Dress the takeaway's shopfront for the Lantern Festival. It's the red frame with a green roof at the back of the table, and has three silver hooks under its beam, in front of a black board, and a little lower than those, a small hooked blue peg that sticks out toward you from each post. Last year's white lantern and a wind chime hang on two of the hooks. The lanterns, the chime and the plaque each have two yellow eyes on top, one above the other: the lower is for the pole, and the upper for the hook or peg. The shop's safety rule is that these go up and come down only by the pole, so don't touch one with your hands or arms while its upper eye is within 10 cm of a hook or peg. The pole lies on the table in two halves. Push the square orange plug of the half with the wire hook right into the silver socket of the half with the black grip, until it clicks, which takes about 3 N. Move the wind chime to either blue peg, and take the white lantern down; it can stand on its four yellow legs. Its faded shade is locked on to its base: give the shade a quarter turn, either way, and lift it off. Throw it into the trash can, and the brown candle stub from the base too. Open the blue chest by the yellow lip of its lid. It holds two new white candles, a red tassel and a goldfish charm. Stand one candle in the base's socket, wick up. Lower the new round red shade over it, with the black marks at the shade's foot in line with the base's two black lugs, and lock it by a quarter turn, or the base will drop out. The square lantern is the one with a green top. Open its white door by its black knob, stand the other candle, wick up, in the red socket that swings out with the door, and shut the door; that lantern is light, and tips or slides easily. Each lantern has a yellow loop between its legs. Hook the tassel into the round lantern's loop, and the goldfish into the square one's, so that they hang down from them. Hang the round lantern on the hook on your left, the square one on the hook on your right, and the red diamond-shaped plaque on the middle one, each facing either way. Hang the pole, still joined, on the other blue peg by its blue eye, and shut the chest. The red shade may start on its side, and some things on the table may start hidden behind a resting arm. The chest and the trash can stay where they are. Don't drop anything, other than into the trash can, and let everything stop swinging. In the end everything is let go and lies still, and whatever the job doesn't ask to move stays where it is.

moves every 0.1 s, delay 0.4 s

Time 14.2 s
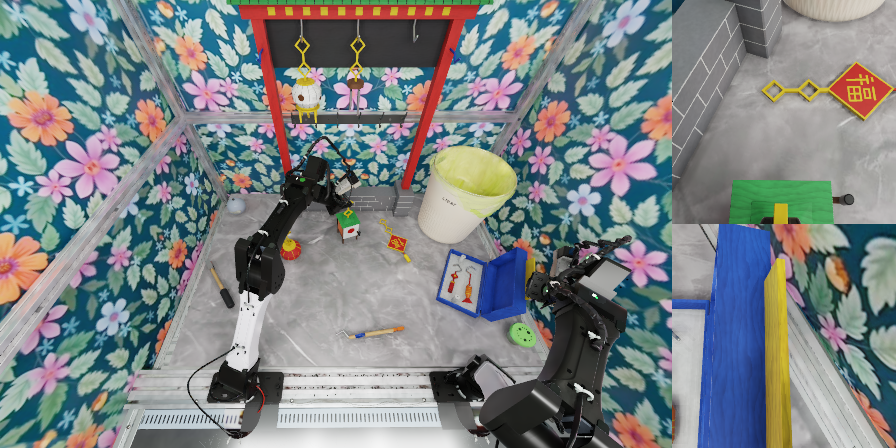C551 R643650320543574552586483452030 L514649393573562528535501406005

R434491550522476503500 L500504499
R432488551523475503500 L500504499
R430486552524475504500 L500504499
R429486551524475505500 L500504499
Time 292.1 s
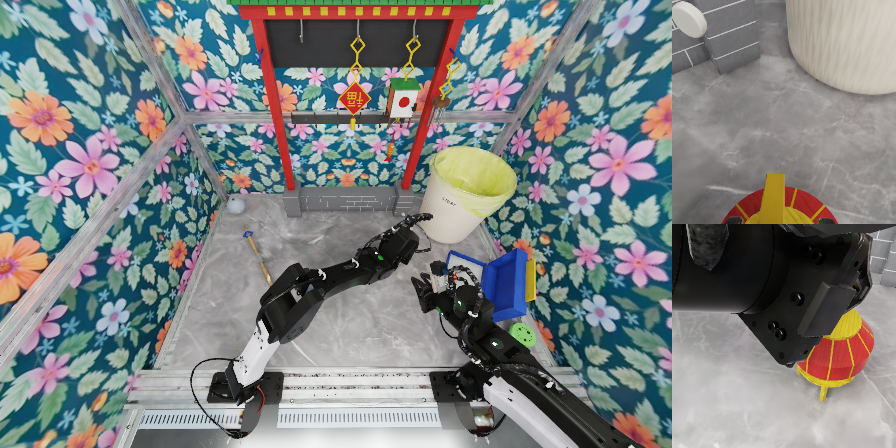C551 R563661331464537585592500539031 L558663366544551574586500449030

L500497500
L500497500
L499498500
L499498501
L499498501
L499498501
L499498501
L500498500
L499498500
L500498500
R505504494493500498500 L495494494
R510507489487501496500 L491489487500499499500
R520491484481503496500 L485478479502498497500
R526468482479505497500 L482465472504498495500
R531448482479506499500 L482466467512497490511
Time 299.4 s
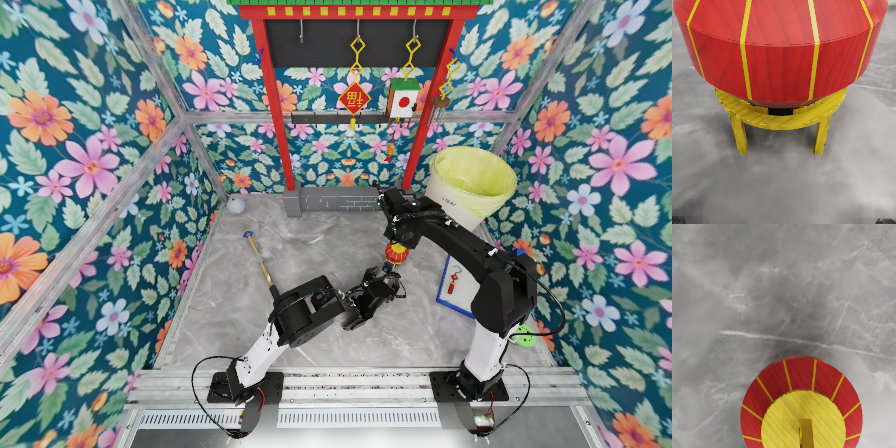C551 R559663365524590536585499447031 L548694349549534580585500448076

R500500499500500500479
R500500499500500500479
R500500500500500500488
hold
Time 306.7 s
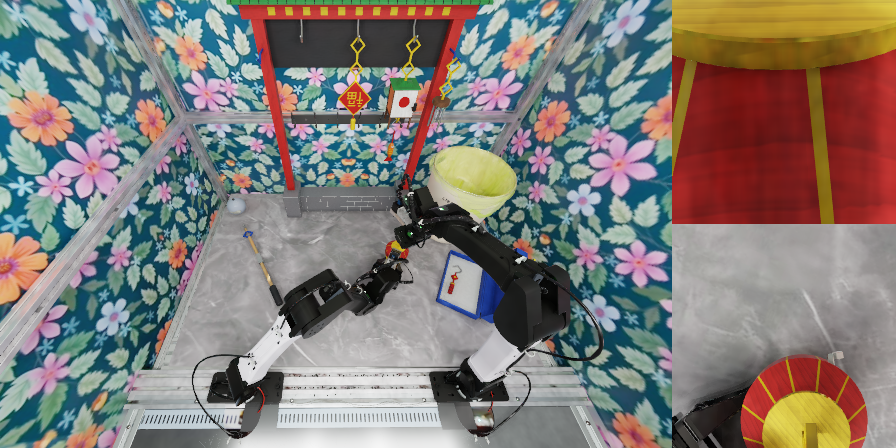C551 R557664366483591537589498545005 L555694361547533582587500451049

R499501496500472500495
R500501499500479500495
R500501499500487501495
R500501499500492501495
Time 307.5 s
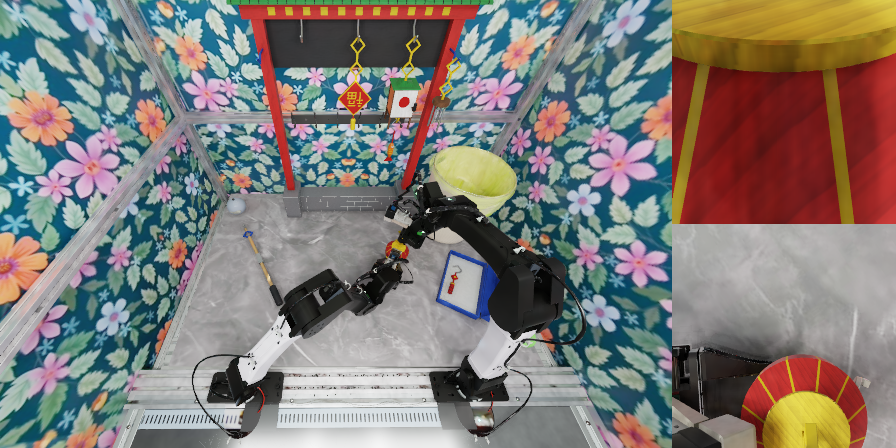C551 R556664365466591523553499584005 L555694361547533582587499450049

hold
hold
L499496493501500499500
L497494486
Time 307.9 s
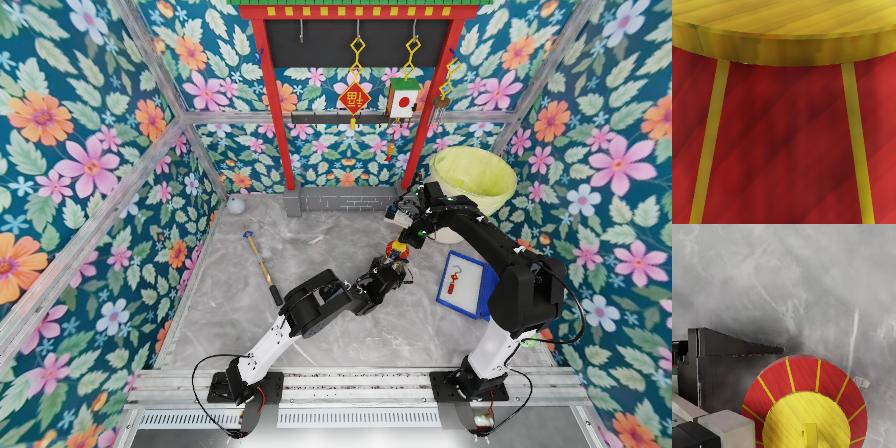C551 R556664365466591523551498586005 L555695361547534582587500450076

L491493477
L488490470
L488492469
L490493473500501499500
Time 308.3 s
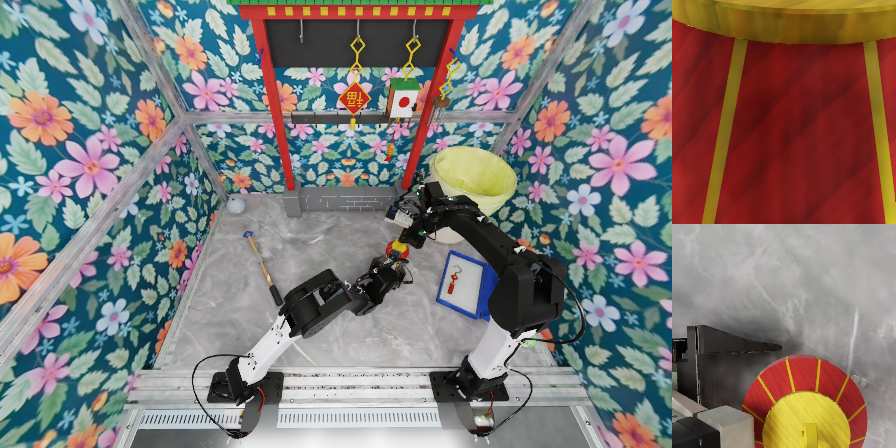C551 R556664365465591523551498586005 L554695361546534582587500451076

L494492485
L497492492
L499492497
L500492498
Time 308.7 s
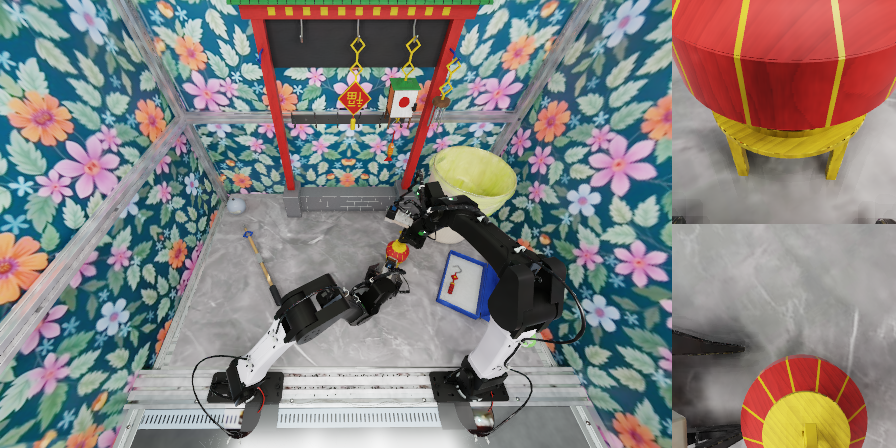C551 R556664365465591523551498586005 L550696353546535582587501451076

L500492498
L500492498
L501492498
L502492499
L502493499
L501495500
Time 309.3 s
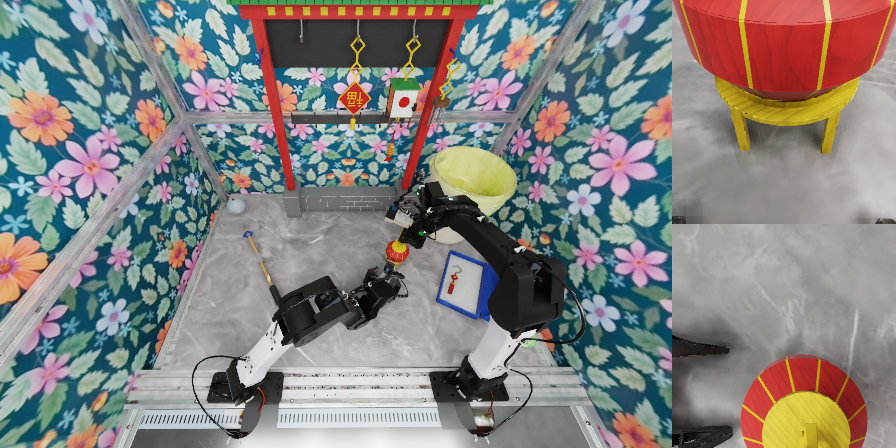C551 R556664365465591523551498586005 L549696350546535582587501451076

L500498500
hold
hold
hold
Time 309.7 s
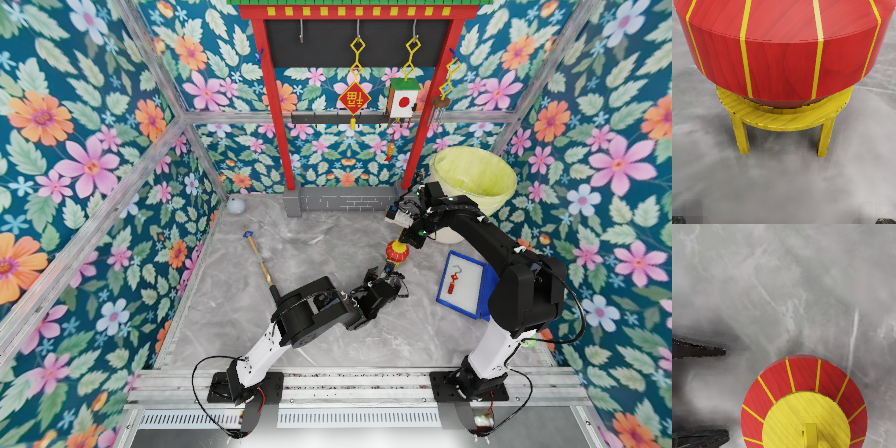C551 R556664365465591523551498586005 L549694350546534582587500451076

R499500499500500500525
R499500499500500500525
R500500500500500500519
R500500500
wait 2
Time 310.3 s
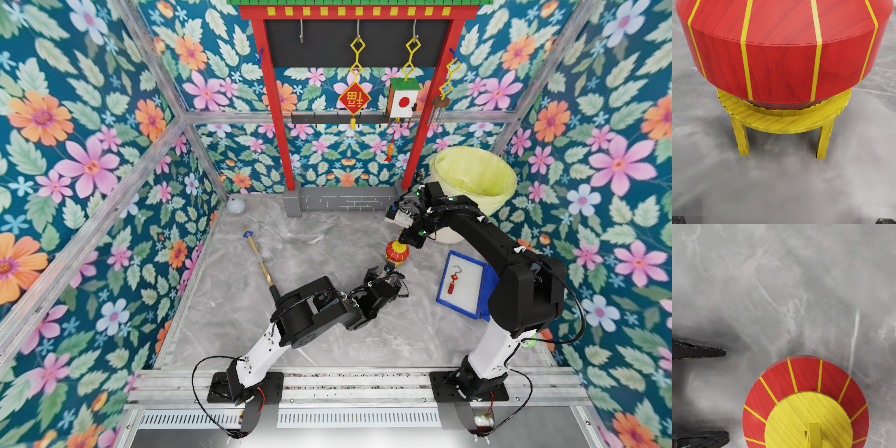C551 R556664365465591522551499586019 L549694350546534582587500451076

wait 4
R505494494498500499500 L491502499497497500500
R509487487496499498500 L482504497495493500500
R513472486497500498500 L460504493490486501500
R517456489 L443503490486481502500
R521451497506507500500 L428501485483477502493
R524453499509513501500 L422501482481475503493
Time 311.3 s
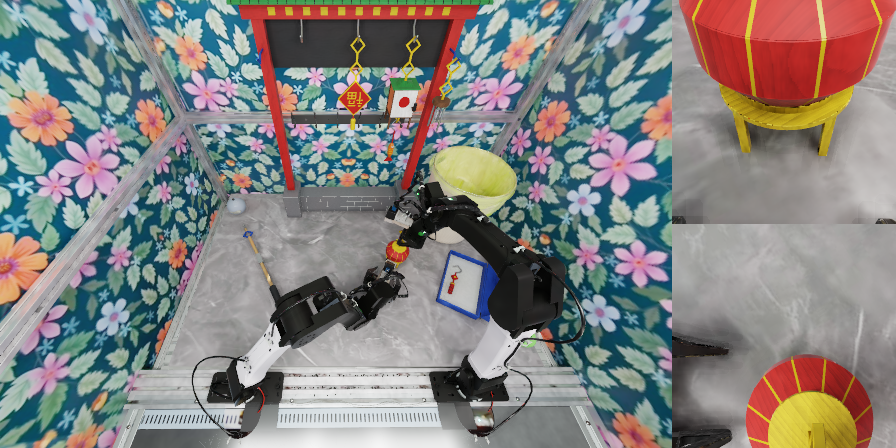C551 R556664364465591520551501586028 L548694349545535582588500452076

R528472492511526502500 L418503479480474504492
R533487488513538503500 L414506478479473506500
R538504479512547503500 L411508476478473507493
R541506482514552503500 L410509474478474508495
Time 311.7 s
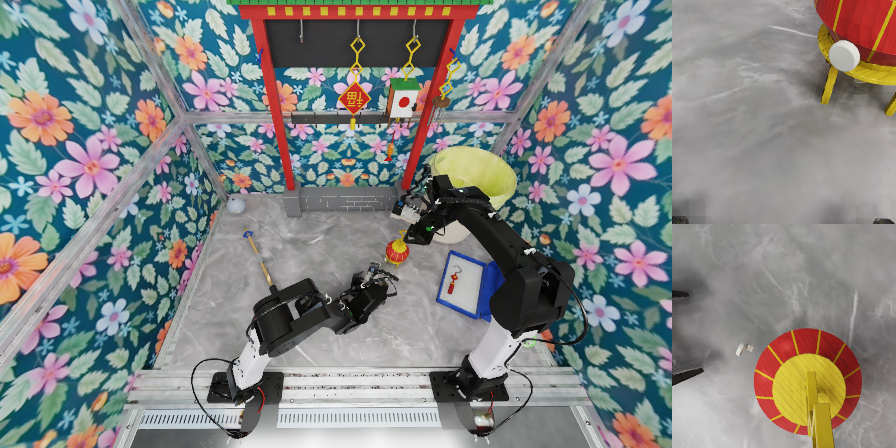C551 R561656363466592520554502584028 L533692344533545583594494466072

R541507484516553503500 L410508472477474508494
R541508484516554503500 L410508470477475508500
R542509483516554503500 L413507468476476508494
R542509482516555502500 L415507465475477508500
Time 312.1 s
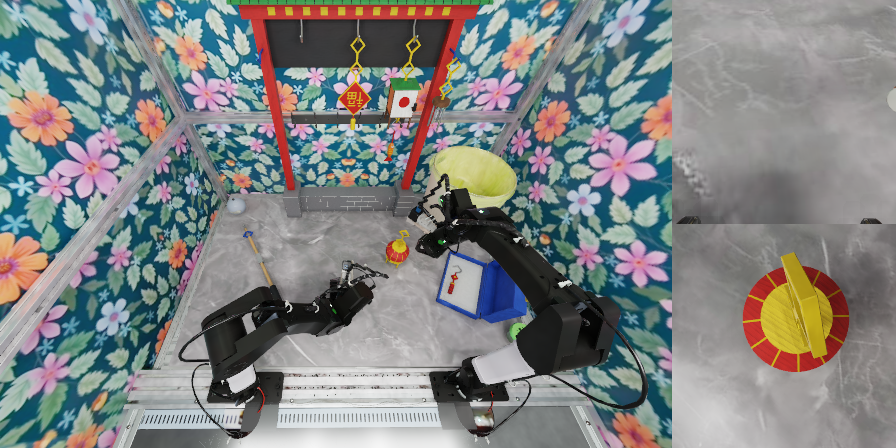C551 R570657352475591533578499562028 L511687338515558580599488491063

R542510480516554502500 L417507464474478507494
R541511478516554502500 L418506463474479506500
R539511478516549501500 L424505465475481505494
R536510479515545500500 L432504468477483504500
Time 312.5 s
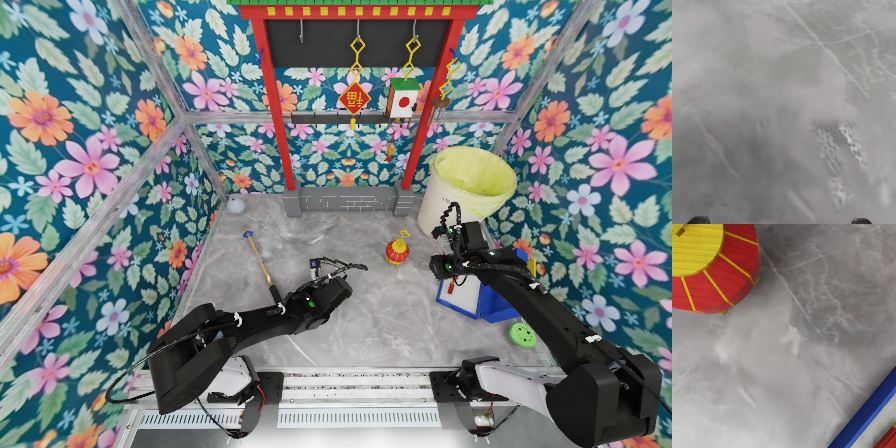C551 R582666340496588546599496516028 L486683333495570571598488518056

R526506486512533499500 L450504475482487504500
R518501493510522499500 L466503482487491503500
R511495501509513499500 L483503487490497502500
R508492504508507498500 L491503491492499502500
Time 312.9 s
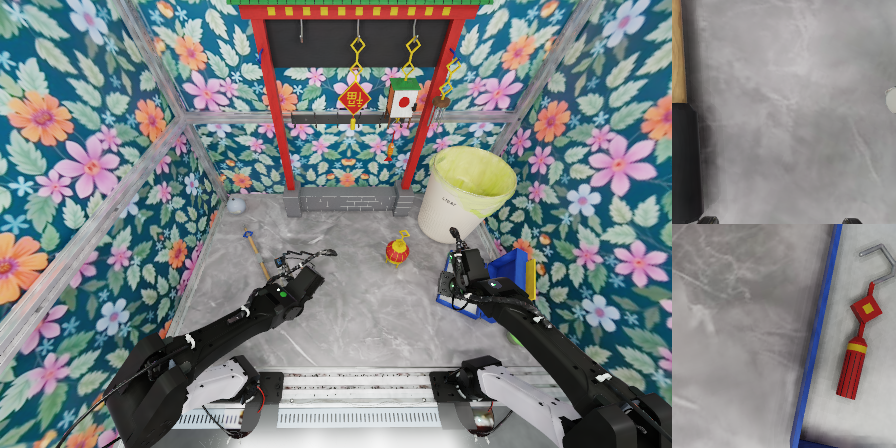C551 R593675329519585548595496469028 L463679328481581556590492543049

R505490507508504498500 L495502493493500502500
R504490507507503498500 L497502493494501502500
R504491506506502498500 L497502494494501502500
R504491506506502498500 L497502495494501502500
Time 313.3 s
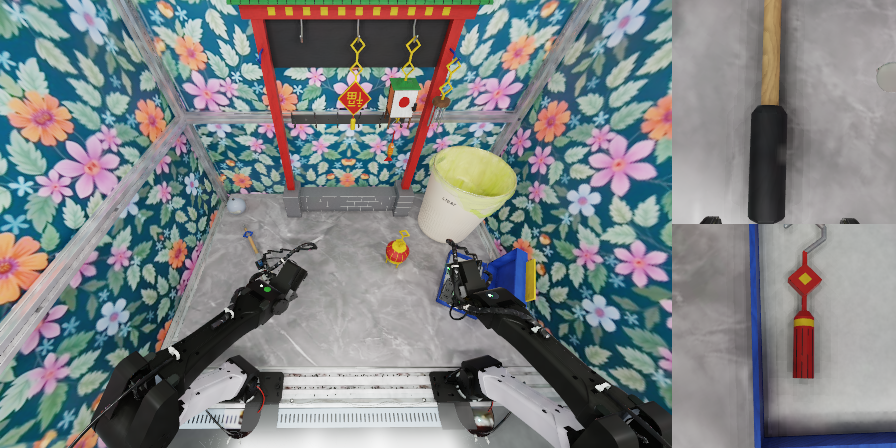C551 R598678324529584546586498450028 L453679325475585547584496553048

R503492505505501498500 L498501496495501502500
R502495504504501498500 L499501497496501501500
R501498502 L499501498
hold
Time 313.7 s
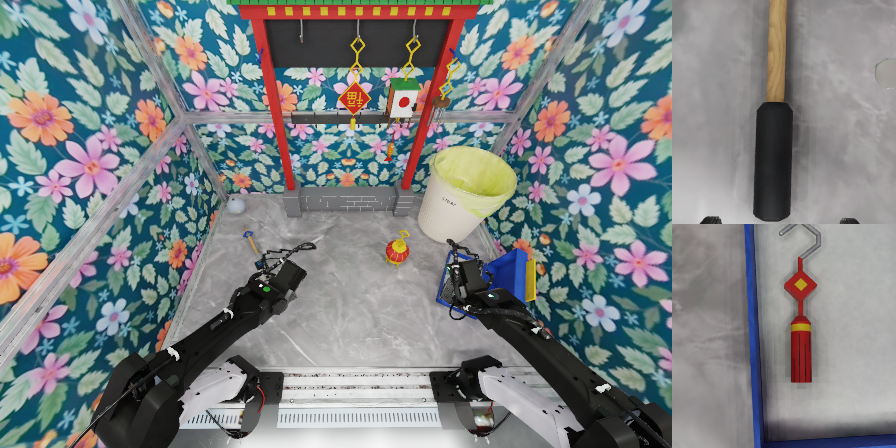C551 R598677325530583547585499448028 L453680324474585545584497553048

hold
hold
hold
hold
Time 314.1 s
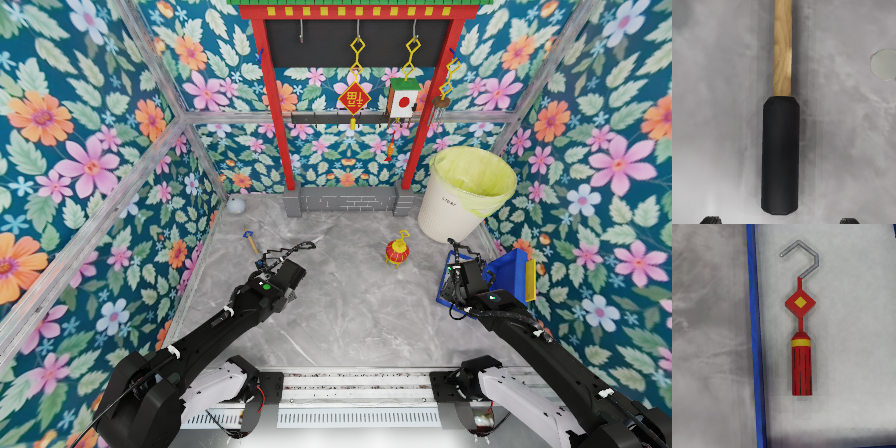C551 R599676326532580550585499447028 L452680323474587543585499553048

R500503507502499503500 L502506512504501499500
R501505515505498505500 L502513522506502498500
R503511520507497507500 L497526526505502498500
R505515524507496508500 L492536524503502499500
R501512520506495507500 L494530516503503499500
R501513520506495507500 L497523512503503499500
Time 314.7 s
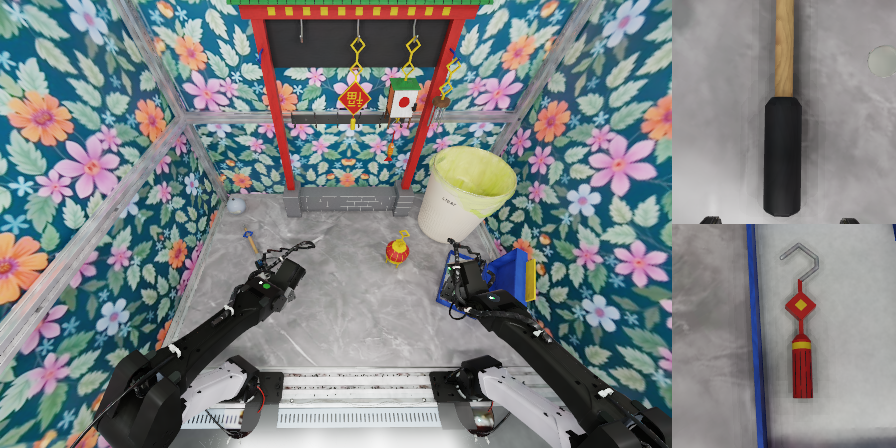C551 R599676327532580551585500447028 L452680324474587543585499552048

R503514520506496507500 L498518510503502499500
R507520513503499506496 L495520506500500500500
R508521508500499505500 L492524501498499501500
R503512506501498503500 L494518498
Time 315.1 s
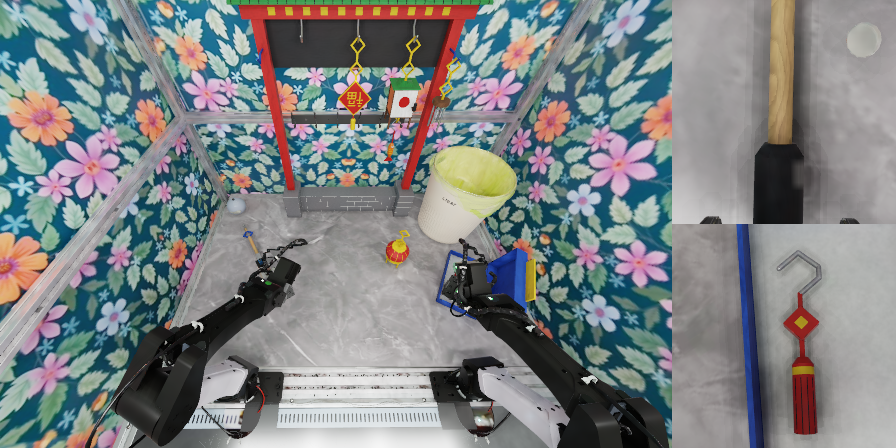C551 R602681331528579554584507446028 L449689330474586543585500553048

R500504507501498502500 L497511498
R497499507502497502500 L499505499
R498500509502497502500 L499505498
R499501512503497502500 L499505497
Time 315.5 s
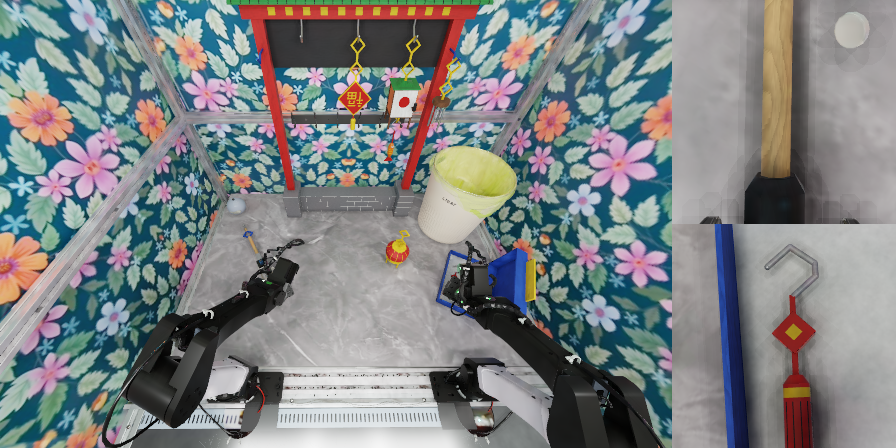C551 R605688332526580554582511444025 L447695332473587542585500553048

R500505513503497501500 L499505497
R501507513502498501500 L499504497
R500506510502498501500 L499503498
R501506509 L500502499
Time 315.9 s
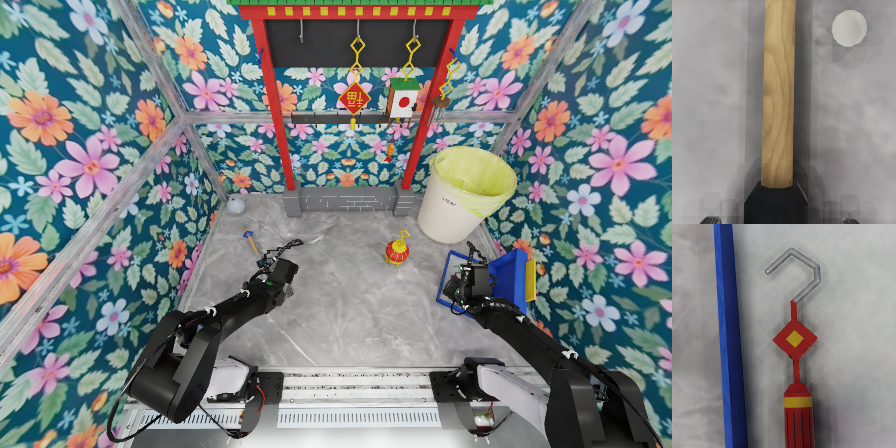C551 R605689333525579555582513445025 L447695332474586543585500553048

R501505509
R502506508
R501508506499498501500
R501509504
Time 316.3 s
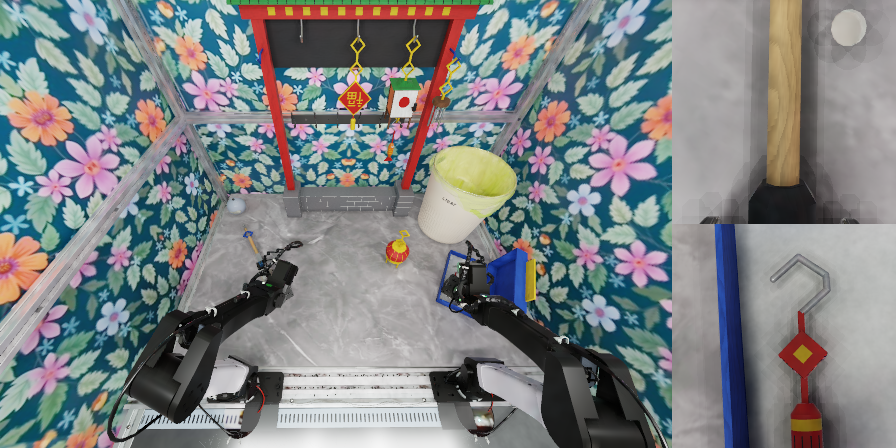C551 R606691336525579556583513445025 L447697331474587543585500553048

R500509503498498502500
R500506503
R500503503
R499501503
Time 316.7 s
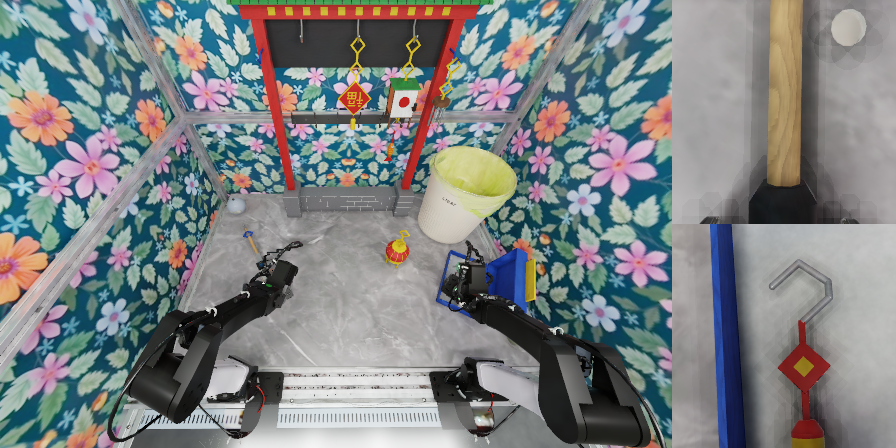C551 R606693337525579556583513445025 L447697331474586543585500553048

R499500503
R499500503
R499500503
R499500503
